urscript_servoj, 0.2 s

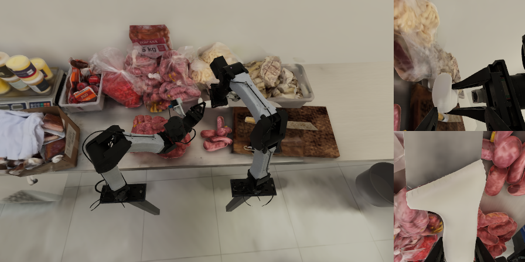R joints 23 105 107 -77 -9 108, 354 -133 212, 18 24 -95, -98 -7 -21, 34. L joints -56 101 48 56 -18 -66, 321 -76 233, 78 -62 5, -28 -28 92, 53. Camera -190 -36 915, 49 -2 -87, -4 -100 -1
servoj([0.4056, 1.8308, 1.8733, -1.3410, -0.1494, 1.8891]) # right
rq_move(162) # right
servoj([-0.9783, 1.7566, 0.8351, 0.9739, -0.3147, -1.1559]) # left
rq_move(113) # left

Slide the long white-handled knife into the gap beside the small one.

servoj([0.4254, 1.8251, 1.8649, -1.3654, -0.2119, 1.8743]) # right
rq_move(255) # right
servoj([-0.9742, 1.7583, 0.8060, 0.9678, -0.3020, -1.1518]) # left
rq_move(110) # left
